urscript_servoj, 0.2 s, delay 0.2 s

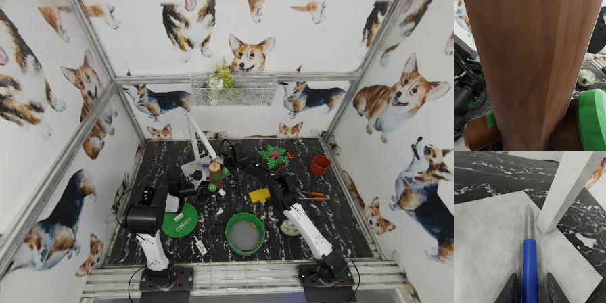R joints 32 166 144 -14 -38 -38, 534 149 29, 21 86 -46, 97 -13 21, 30. L joints -4 106 35 57 73 13, 339 119 134, 23 -97 -6, -97 -23 0, 51. Camera -129 70 893, 66 -1 -75, -2 -100 -1
servoj([0.5533, 2.8901, 2.5056, -0.2438, -0.6579, -0.6604]) # right
rq_move(174) # right
servoj([-0.0726, 1.8572, 0.6116, 0.9975, 1.2678, 0.2299]) # left
rq_move(119) # left

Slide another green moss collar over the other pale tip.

servoj([0.5424, 2.7893, 2.4464, -0.3076, -0.6716, -0.6766]) # right
rq_move(172) # right
rq_move(143) # left
